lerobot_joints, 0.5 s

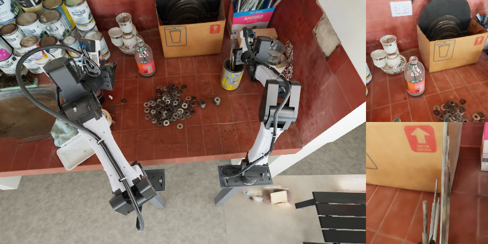R joints -9 109 78 4 -26 -4, 552 -235 196, 86 33 -39, 30 -94 -14, 3. L joints 30 58 80 -44 45 16, 289 263 417, 93 -27 -26, -28 -96 0, 33. Camera -198 44 902, 47 -1 -88, -5 -100 -2
{"right_j1.pos": -8.8, "right_j2.pos": 108.5, "right_j3.pos": 77.9, "right_j4.pos": 3.9, "right_j5.pos": -26.4, "right_j6.pos": -4.2, "right_grip.pos": 4, "left_j1.pos": 29.7, "left_j2.pos": 58.2, "left_j3.pos": 80.0, "left_j4.pos": -43.9, "left_j5.pos": 44.8, "left_j6.pos": 16.1, "left_grip.pos": 36}

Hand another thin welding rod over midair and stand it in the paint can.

{"right_j1.pos": -8.6, "right_j2.pos": 108.6, "right_j3.pos": 77.6, "right_j4.pos": 3.9, "right_j5.pos": -26.4, "right_j6.pos": -4.2, "right_grip.pos": 46, "left_j1.pos": 29.7, "left_j2.pos": 58.2, "left_j3.pos": 80.0, "left_j4.pos": -43.9, "left_j5.pos": 44.8, "left_j6.pos": 16.1, "left_grip.pos": 36}
